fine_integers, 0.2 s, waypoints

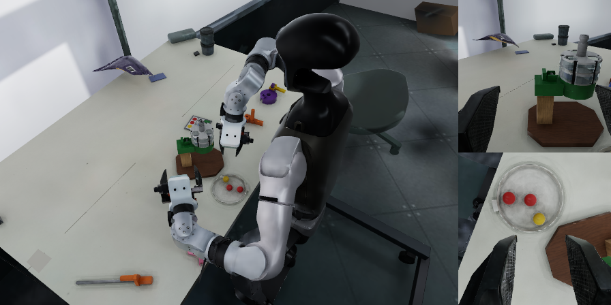R 181 40 163, -6 28 -96, 90 43 7, 32. L 243 180 194, 66 -75 2, -75 -66 0, 69. Camera -109 506 825, 34 -54 -77, -84 -53 0
18118,3992,16321,-15438,-24800,-3058,3193,24256,18034,19411,17007,-7654,17373,6899

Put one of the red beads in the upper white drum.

17855,5475,12765,-13464,-26424,-2155,3134,24263,18031,19430,16982,-7662,17389,7009
